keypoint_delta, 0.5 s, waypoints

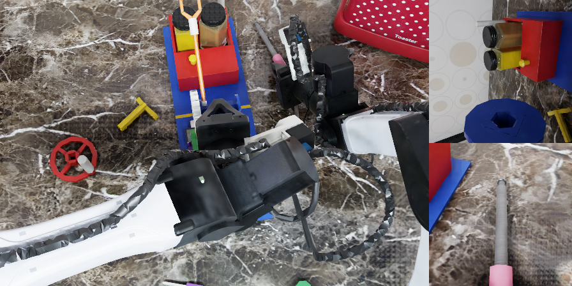R 127 828 476, -36 53 77, 90 -1 43, 32. L 4 635 286, -7 49 87, 8 87 -49, 25. Camera 853, -1 93 36, 100 1 0

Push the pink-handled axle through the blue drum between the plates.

R500511501504502501496503497 L500500500499478512502521488
